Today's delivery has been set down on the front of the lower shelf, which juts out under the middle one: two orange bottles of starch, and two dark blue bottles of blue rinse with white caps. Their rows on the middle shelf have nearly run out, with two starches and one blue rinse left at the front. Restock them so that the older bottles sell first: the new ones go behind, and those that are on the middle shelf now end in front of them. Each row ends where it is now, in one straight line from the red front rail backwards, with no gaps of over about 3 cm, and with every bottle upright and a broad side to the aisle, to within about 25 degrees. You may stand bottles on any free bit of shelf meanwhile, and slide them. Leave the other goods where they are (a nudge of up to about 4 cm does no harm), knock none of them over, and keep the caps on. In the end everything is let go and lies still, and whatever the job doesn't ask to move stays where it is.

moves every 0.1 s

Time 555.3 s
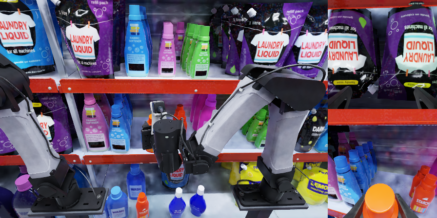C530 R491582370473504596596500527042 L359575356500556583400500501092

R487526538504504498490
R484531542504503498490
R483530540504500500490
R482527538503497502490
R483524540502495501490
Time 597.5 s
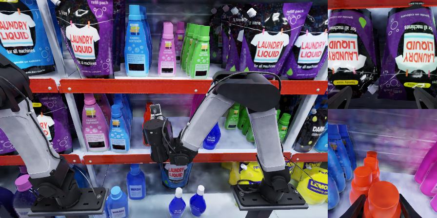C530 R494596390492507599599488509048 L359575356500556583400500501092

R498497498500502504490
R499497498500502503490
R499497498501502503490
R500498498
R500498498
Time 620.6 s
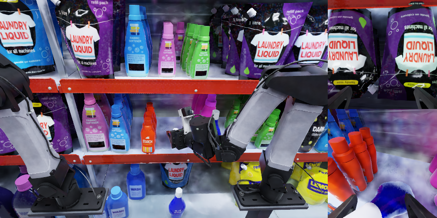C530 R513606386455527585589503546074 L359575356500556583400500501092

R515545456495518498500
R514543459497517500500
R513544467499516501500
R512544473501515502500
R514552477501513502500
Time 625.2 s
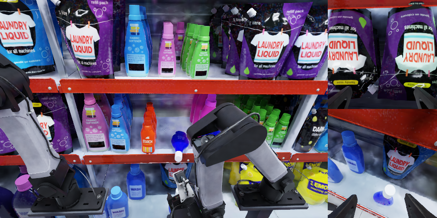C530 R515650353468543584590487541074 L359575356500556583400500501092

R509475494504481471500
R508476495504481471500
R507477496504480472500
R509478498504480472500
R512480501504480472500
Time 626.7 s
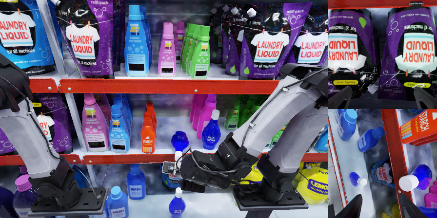C530 R516622353456566561512437577059 L359575356500556583400500501092

R500488505503475480500
R498487505503474481500
R496488505503473483500
R497489506502473483500
R497490507502472484500
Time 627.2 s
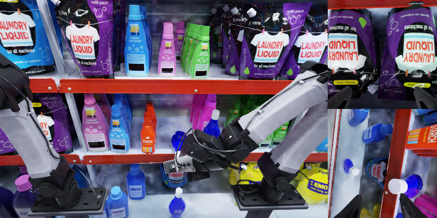C530 R518619358458574552478436574059 L359575356500556583400500501092

R496489507502472485500
R496489506502471486500
R496490506502470486500
R497492507501470486500
R498494507501470486500
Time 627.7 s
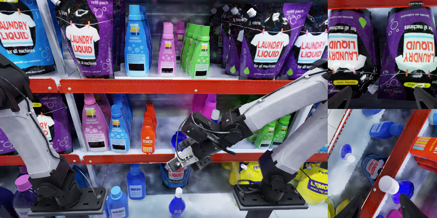C530 R519617364461581544449441563059 L359575356500556583400500501092

R497495502500476491500
R496498500499477491500
R497500499499477491500
R496499501499480493500
R495497502499478494500
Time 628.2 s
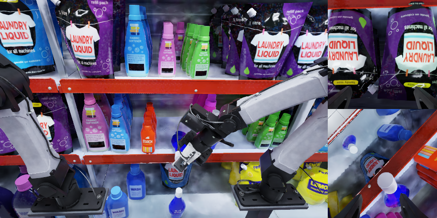C530 R520617367464586535427450547059 L359575356500556583400500501092

R495496502498476494500
R494495501498479495500
R494496499499477495500
R495498497499475495500
R496499497498480496500
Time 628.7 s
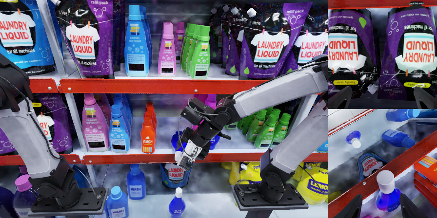C530 R520616369464589528416456531059 L359575356500556583400500501092

R495498496498486498500
R494497494498491500500
R495497495498494501500
R495497496498495501500
R495497496497496502500
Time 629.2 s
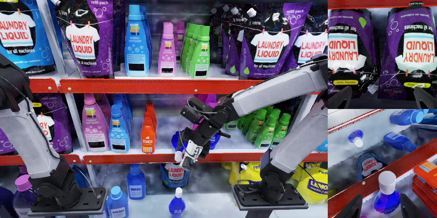C530 R520617369464590525412459524059 L359575356500556583400500501092

R495497496497496502500
R495497496497496502500
R495497497498497502500
R495497497498497502500
R495497497498497502500
R495497498498497502500
R495497498498497502500
R495497497498497502500
R495497497498498502500
R495497497498498502500
R495497498498498502500
R495497498498497502500
R495497497498497502500
R495497497498497502500
R495497497498498502500
R495497497498498502500
R495497497498498502500
R495497497498497502500
R495497498498497502500
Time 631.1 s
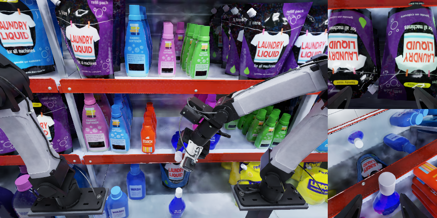C530 R519617369464590524412459523059 L359575356500556583400500501092

R495497498498498501500
R496497498498498501500
R496497498
R497498498
R497498498
R491505504497496505500
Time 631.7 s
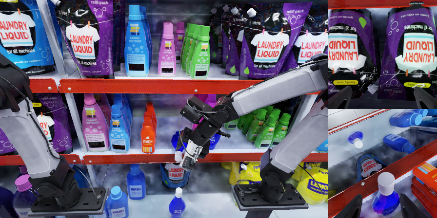C530 R519616369464590524412459523059 L359575356500556583400500501092

R486511508496495508500
R486511509497495508500
R486511508497494508500
R489511507497493507500
R491512507497493506500
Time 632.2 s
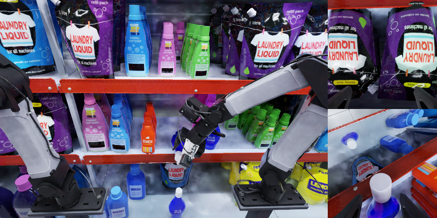C530 R516620373459589520414455523059 L359575356500556583400500501092

R492511506497493505500
R493508503498494505500
R494507502498494504500
R494506503498495504500
R496507503498495504500
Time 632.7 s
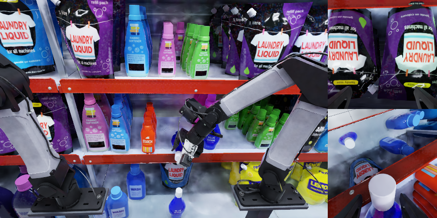C530 R516624376457589516413454520059 L359575356500556583400500501092

R496506504498495504500
R495503502498495504500
R495502500499496504500
R494500499499496504500
R494499499499497504500
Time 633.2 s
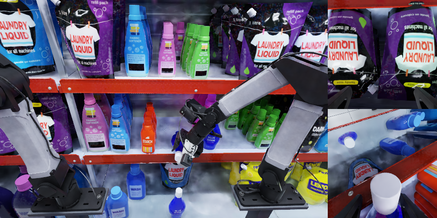C530 R516625378456589514413454519059 L359575356500556583400500501092

R495500499499497503500
R496500499499498503500
R496500499499498503500
R496500499499498503500
R496500499499498503500
R496500499499498503500
R497500499
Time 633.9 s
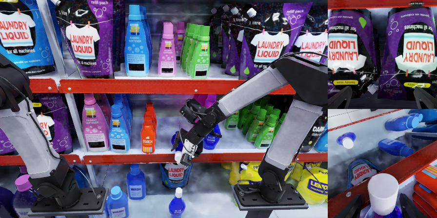C530 R515625377455588513414453518059 L359575356500556583400500501092

R498501499
hold
hold
hold
hold
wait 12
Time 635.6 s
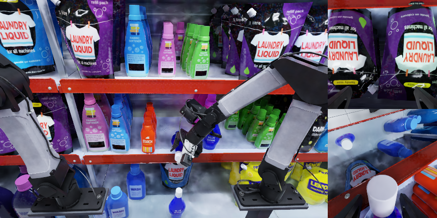C530 R515625377453587512414452518059 L359575356500556583400500501092

R500500500500500500460
R500500500500500500460
R500500500500500499461
R501500500500500499461
R501500500500500499462
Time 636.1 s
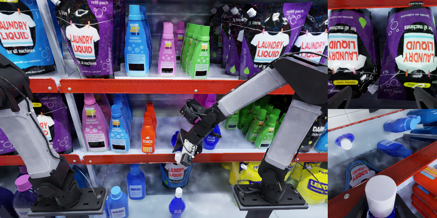C530 R514625377453587512414451517040 L359575356500556583400500501092

R502493495504507503490
R503486491507514506490
R502479491509520510490
R496473494509523513490
R488468503508525517490
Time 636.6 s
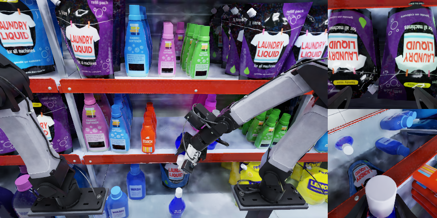C530 R517623371450584522420446525040 L359575356500556583400500501092

R481463510507527521490
R476457513506527524490
R473452515506527527490
R472448517505527529490
R473447517504527531490
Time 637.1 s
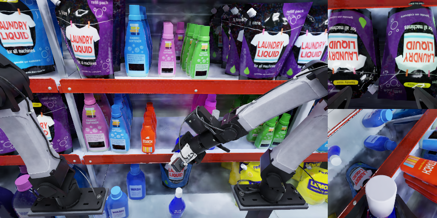C530 R512618369444575534438434543040 L359575356500556583400500501092

R475446516503527531490
R477446515503527532490
R480445515503526533490
R483445515502527533490
R487444515502527534490
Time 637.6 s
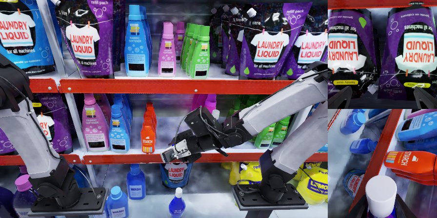C530 R508612369439565545463426556040 L359575356500556583400500501092

R488443514502526535490
R492443514502526535490
R494443514501526536490
R496443514501526537490
R498444513500526537490
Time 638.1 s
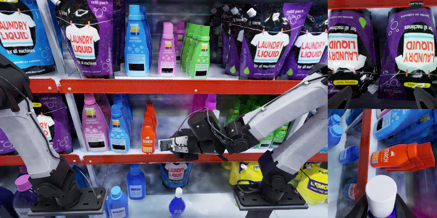C530 R507605369437552557494423564040 L359575356500556583400500501092

R501444513500526537490
R503444512500526538490
R505445512500526539490
R507446511499525539490
R509448511498525539490
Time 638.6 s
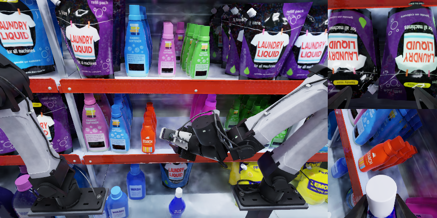C530 R509598369439537570531429564040 L359575356500556583400500501092

R511450510498525539490
R513454509498524538490
R514458509497524538490
R516460508497524538490
R517462507496524538490
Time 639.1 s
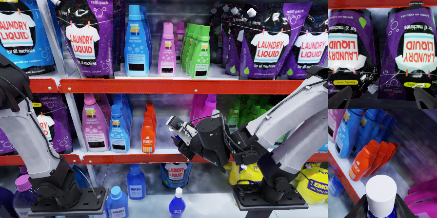C530 R512592369446523581561445557040 L359575356500556583400500501092

R518465506496523537490
R519466506496523537490
R519468506496523538490
R520469505495522538490
R520470505495522538490
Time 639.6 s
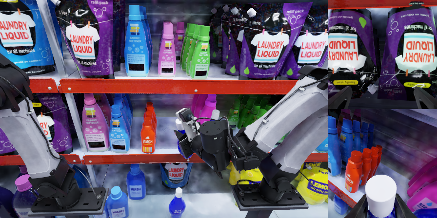C530 R515588370456513589584470546039 L359575356500556583400500501092

R521470504495521538490
R517475503496517531490
R514478502497513524490
R511481502498510518490
R508483501499508514490
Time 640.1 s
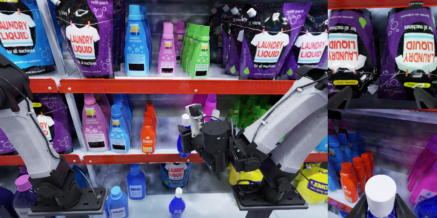C530 R518585370465508593592487536039 L359575356500556583400500501092

R506483500499507513490
R506484500499506513490
R505484500499506512490
R505484500499505512490
R505484500500505511490
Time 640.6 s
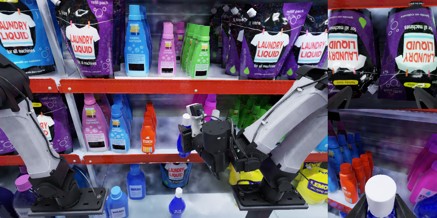C530 R519585370465508593593489535039 L359575356500556583400500501092

R505484500500505511490
R505485500500505511490
R505486500500505509490
R506487500500505508490
R506487500500505508490
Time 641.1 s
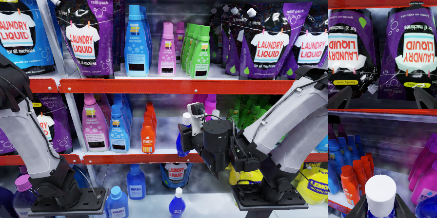C530 R518584370465507593593492535039 L359575356500556583400500501092

R506487500500505508490
R506487500500505508490
R506488500500505508490
R506487500500505508490
R505488500500505507490
R505489500500504506490
R504490499500504506490
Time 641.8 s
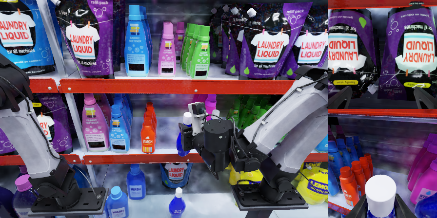C530 R519583370466506594594493534039 L359575356500556583400500501092

R503490499500503506490
R503489499500503506490
R503490500500503506490
R503490500500503506490
R500484513501510508490
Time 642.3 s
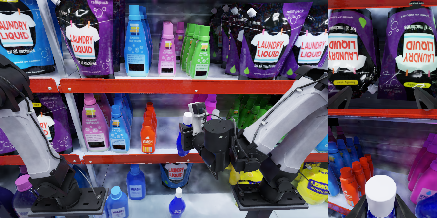C530 R519583370467506594594494534039 L359575356500556583400500501092

R498478525502517510490
R496480536503522511490
R495480540504523515490
R497492537503520516490
R500502533502517516490
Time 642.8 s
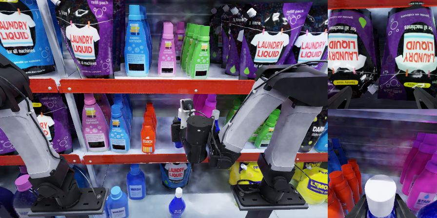C530 R517586384489503599599494512039 L359575356500556583400500501092

R499502532501513515490
R497501534502510514490
R496499538502508512490
R496499541501507509490
R495497540501505508490
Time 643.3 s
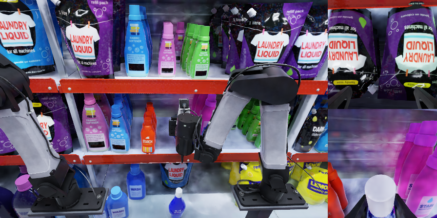C530 R519592399505502600600497495039 L359575356500556583400500501092

R494496537501504507490
R492497524501501505490
R491496512501499504490
R490494504501498505490
R491492503501498506490
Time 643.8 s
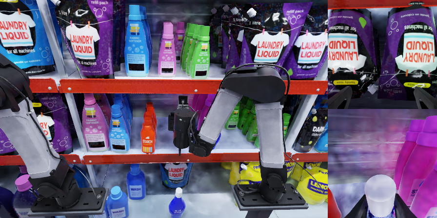C530 R520593405508503600600497492039 L359575356500556583400500501092

R491492503501499506490
R492491503501499506490
R492490503502499506490
R492490503502499506490
R492489503502499507490
R493489503502500507490
R493489503502500507490
R493489503502500507490
R493489503502500507490
R493489503502500507490
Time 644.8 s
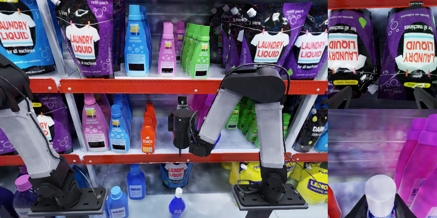C530 R519594406507503600600497493039 L359575356500556583400500501092

R493489503502500507490
R494491502502500505490
R497494501501500503490
R499497500
R499497500
R499497500
R499497500
R499497500
R499497500
R499497500
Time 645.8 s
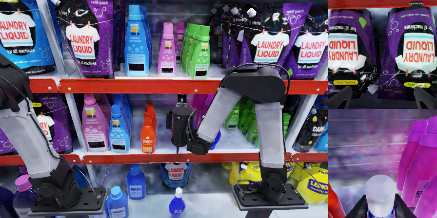C530 R517592406507502600600501493039 L359575356500556583400500501092

R500498500
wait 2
R501503507498501501490
R502506514497503501490
R502508518496503501490
R502507514497502500490
